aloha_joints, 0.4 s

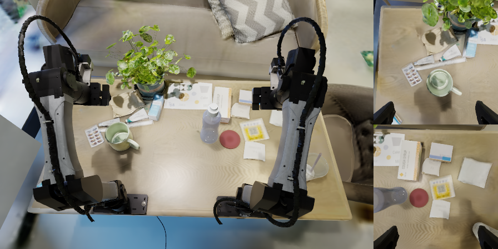R joints -13 76 97 -85 -5 -12, 267 -276 301, 46 -1 -89, 1 -100 1, 93. L joints 14 77 98 -83 5 12, 275 282 303, 47 2 -88, 2 -100 -2, 93. Camera -148 -42 905, 48 3 -88, 3 -100 -2
[0.239, 1.339, 1.709, -1.453, 0.090, 0.203, 1.00, -0.225, 1.324, 1.697, -1.477, -0.094, -0.215, 1.00]

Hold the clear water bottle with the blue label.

[0.062, 1.349, 1.632, -1.401, 0.105, -0.354, 1.00, -0.225, 1.324, 1.697, -1.477, -0.094, -0.215, 1.00]
